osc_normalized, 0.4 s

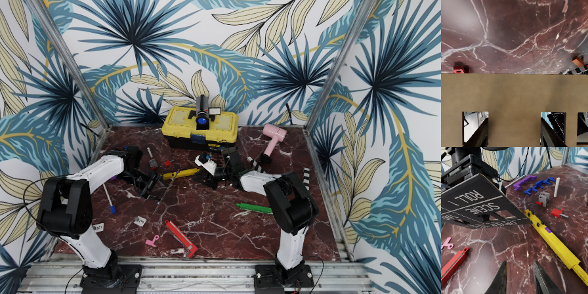R 340 22 125, 11 91 -39, 97 -19 -17, 26. L 273 149 111, -16 -71 -68, 87 -42 24, 52. Camera -109 -63 898, 62 -1 -79, 0 -100 2

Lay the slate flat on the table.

[-0.006, -0.001, -0.001, 0.001, -0.001, 0.007, 0.42, 0.047, 0.122, -0.045, 0.228, -0.329, -0.220, 0.11]
